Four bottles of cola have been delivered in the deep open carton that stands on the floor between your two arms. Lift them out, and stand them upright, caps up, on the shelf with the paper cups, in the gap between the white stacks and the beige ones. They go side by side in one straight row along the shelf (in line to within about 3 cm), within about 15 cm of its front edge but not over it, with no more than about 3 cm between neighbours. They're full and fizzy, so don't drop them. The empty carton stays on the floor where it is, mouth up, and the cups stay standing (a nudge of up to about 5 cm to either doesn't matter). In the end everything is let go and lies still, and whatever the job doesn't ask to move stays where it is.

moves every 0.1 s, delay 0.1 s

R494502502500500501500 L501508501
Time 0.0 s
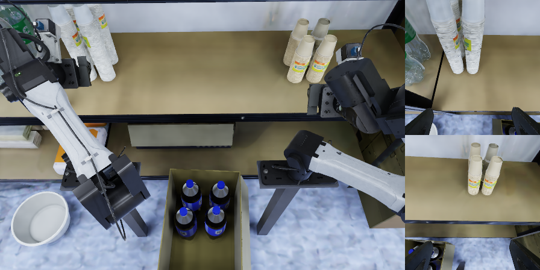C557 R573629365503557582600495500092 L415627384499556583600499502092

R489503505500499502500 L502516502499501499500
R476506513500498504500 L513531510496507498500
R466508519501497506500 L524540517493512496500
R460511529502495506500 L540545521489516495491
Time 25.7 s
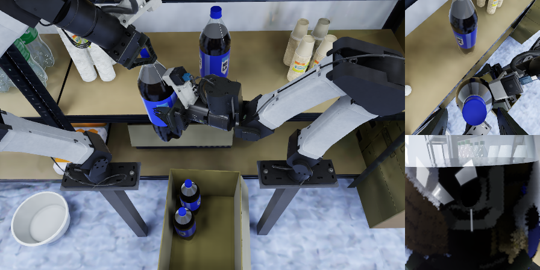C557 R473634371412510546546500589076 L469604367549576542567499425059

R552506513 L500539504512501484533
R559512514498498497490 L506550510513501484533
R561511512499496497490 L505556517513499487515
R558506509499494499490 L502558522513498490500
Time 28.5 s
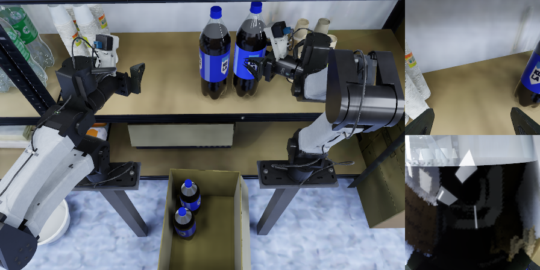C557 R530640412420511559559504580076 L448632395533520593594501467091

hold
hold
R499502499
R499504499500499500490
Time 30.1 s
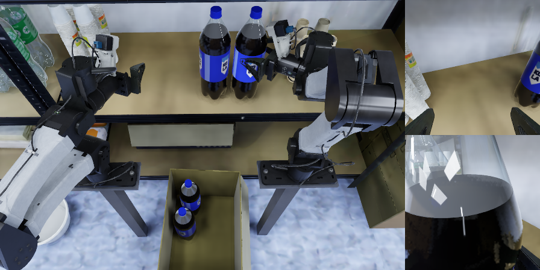C557 R536639409420511559560506580091 L448632395533520593594501467091

R530501468499501496500
R519499469502500494500
R504493469504499492500
R498488470506499490500
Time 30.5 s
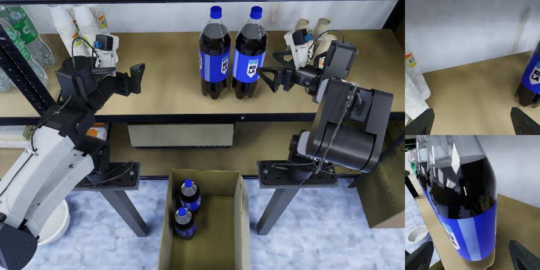C557 R542640398423518560563514576091 L448632395533520593594501467091

R481493463503496487495
R469501457499494484495
R462512454497494481491
R462520455496495480493
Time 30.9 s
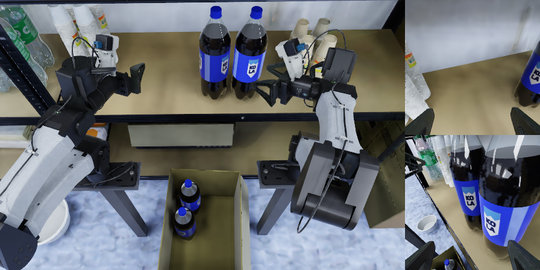C557 R529639380419530550554505584083 L448632395533520593594501467091

R471530466490501483490
R480540478482508486493
R483555497473515485492
R481566508468519483495
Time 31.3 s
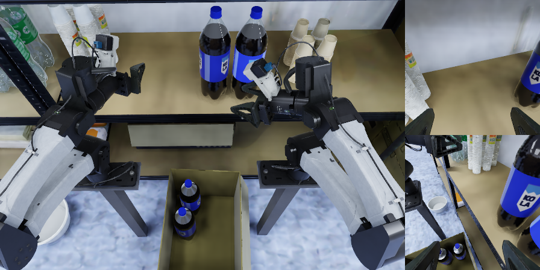C557 R517644368418542538544504590073 L448632395533520593594501467091

R477577511469522479494
R475586504472523476500
R479589491481522475494
R485588483489522475500
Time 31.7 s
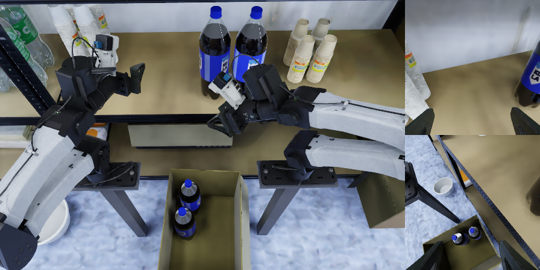C557 R501665366432568528552517584066 L448632395533520593594501467091

R494585477497521478495
R499579477503521481500
R505576480506520485500
R506572485507519489500
